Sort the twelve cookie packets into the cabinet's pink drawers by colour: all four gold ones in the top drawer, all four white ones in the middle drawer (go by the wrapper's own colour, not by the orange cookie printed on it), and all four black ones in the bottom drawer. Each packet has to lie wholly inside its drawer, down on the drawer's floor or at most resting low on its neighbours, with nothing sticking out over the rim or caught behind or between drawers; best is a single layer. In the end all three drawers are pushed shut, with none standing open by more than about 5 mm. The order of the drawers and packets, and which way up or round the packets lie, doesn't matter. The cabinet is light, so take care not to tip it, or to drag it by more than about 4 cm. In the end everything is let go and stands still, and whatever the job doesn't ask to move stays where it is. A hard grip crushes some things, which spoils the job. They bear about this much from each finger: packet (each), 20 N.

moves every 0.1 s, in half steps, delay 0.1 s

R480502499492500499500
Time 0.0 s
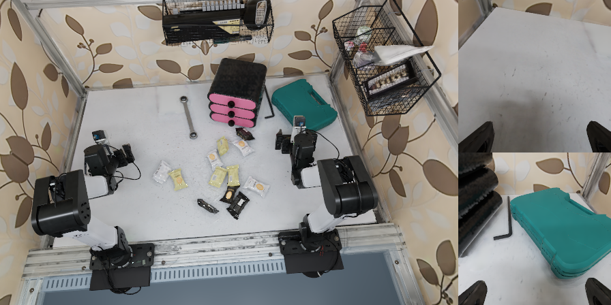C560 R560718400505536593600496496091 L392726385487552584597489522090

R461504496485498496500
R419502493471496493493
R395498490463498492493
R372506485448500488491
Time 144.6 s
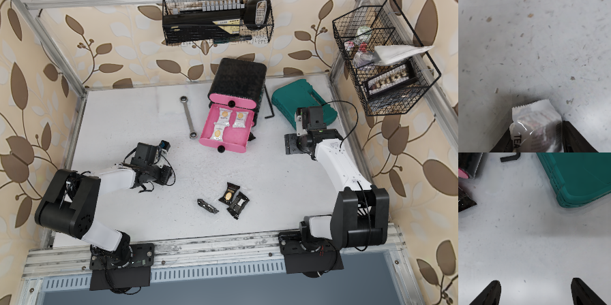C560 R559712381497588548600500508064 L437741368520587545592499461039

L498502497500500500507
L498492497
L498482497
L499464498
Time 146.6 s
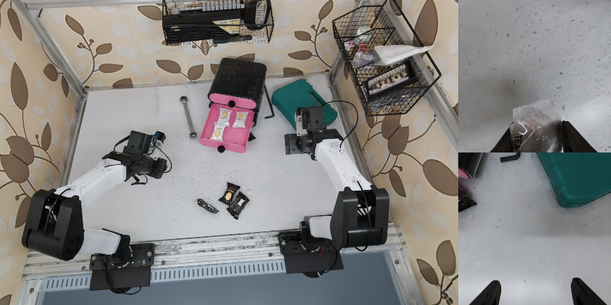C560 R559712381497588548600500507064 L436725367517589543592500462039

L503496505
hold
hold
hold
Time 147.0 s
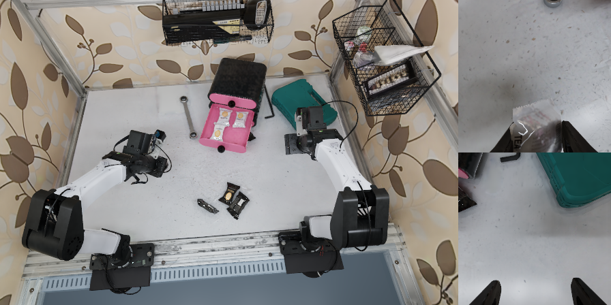C560 R559712381497588548600500507064 L437724368519588544592500461039

L513490505500498500500
L528480512
L552462522498494497500
L570458527492492496500
L585454531487488495500
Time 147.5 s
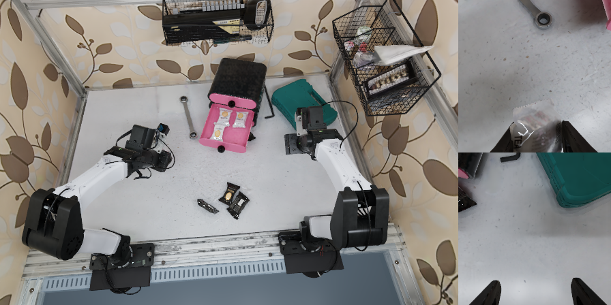C560 R559712381497588548600500507064 L443717372522585548591499460038

L593452532483484497500
L599448533483482497500
L599450533482480498500
L597460534480478499500
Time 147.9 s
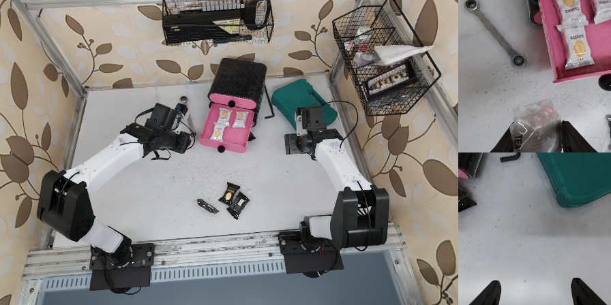C560 R559712381497588548600500507064 L462702382527583548592493461038

L599468536480478499500
L604494537478478501500
L610516538478478501500
L607558537478478501500
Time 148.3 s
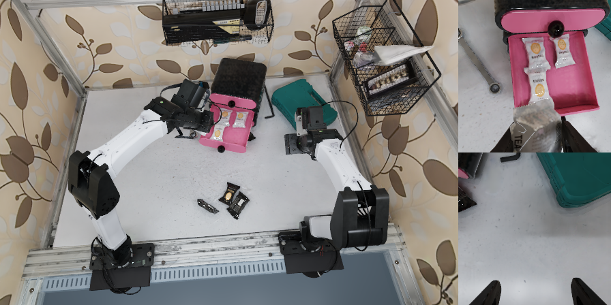C560 R559712381497588548600500507064 L483690392530582548593486466038

L603590535480480502500
L581610529481482504500
L570610527485482503500
L542608515489486505500
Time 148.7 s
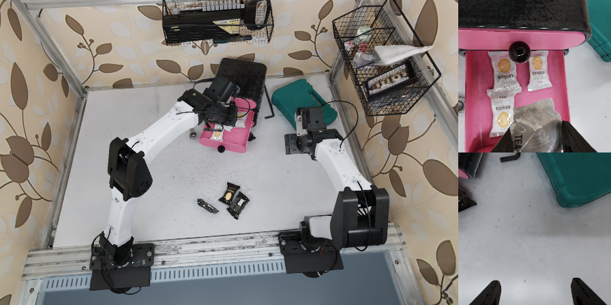C560 R559712381497588548600500507064 L501699399530584545594481472038

L524602510493488505500
L511592505496490505500
L504590502498492504500
L503588500496494505500
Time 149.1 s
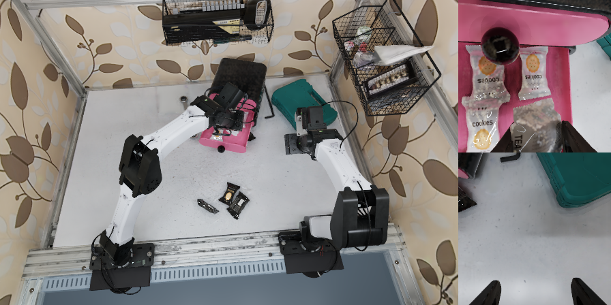C560 R559712381497588548600500507064 L505708400529585543595480475038

L502584499496494505500
L503562500498494504500
L500554497497494507500
L498548497496496508514
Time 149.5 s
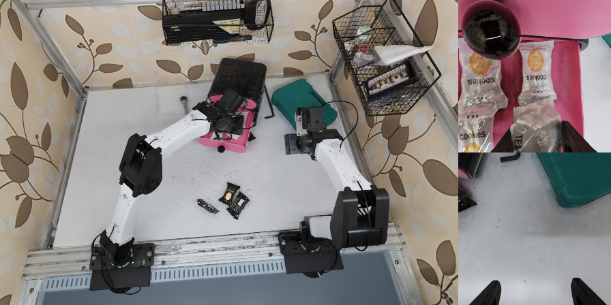C560 R559712381497588548600500507064 L505714401530585544595479476038

L495548493494496509511
L494550492494496509506
L494550492494496509500
L496546491494496509500
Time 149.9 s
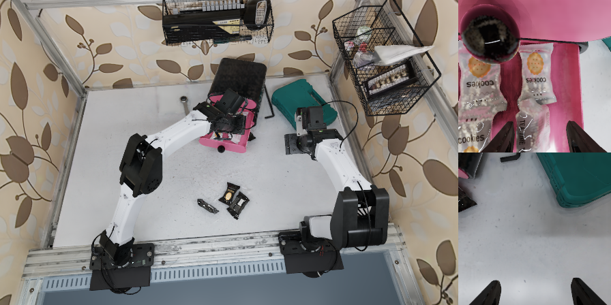C560 R559712381497588548600500507064 L505715402530584545595479476050

L497534492495498506500
L497514495
L496500498
L497496500
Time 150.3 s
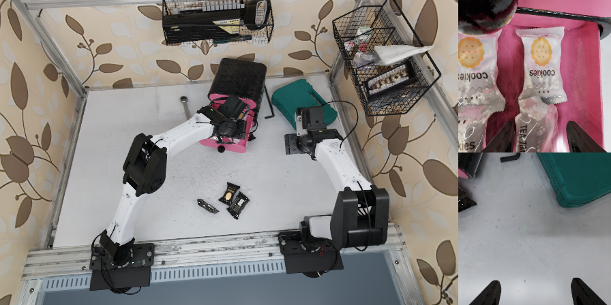C560 R559712381497588548600500507064 L505721400526586543596482478050

L498494501
L498494501
L498494501
L498494501
L500494500
L500494500
L500496500
L500494500
L502474499
L502454499
L502428499
L502412499
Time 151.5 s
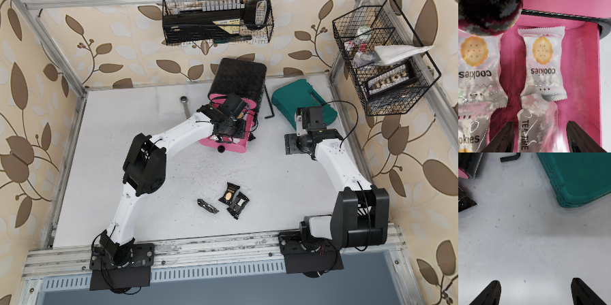C560 R559712381497588548600500507064 L505720400525587542596483478050

L487414470508498501500
L474424445515498504500
L454436407527496508500
L452428394541496506500
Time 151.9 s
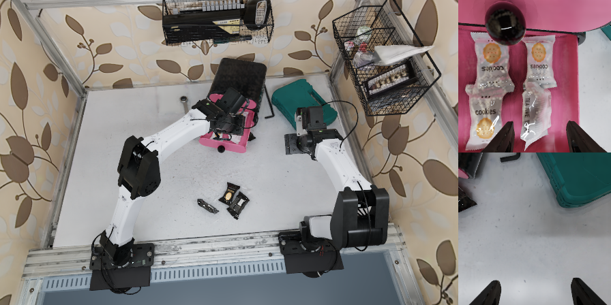C560 R559712381497588548600500507064 L502709395523587544596486478050

L456444413551494503500
L464462442555492498500
L469506477554490496500
L473538497549490497500
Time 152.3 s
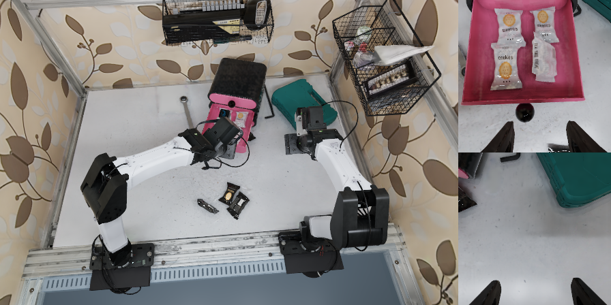C560 R559712381497588548600500507064 L494706376519579559596496473050

L483534514543492495500
L495512521539494492500
L509478523531496488500
L514468520525498490500
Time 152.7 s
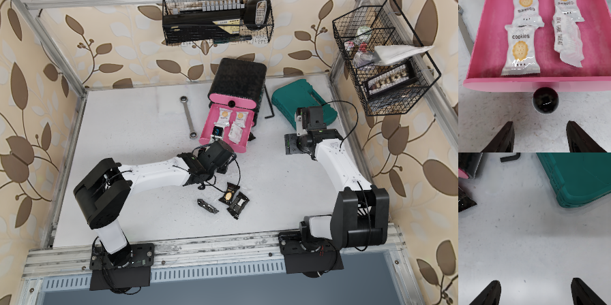C560 R559712381497588548600500507064 L488718374514570570597503477050

L510468515517500493500
L506476508512500496500
L503484505508500497500
L502486503506500498500
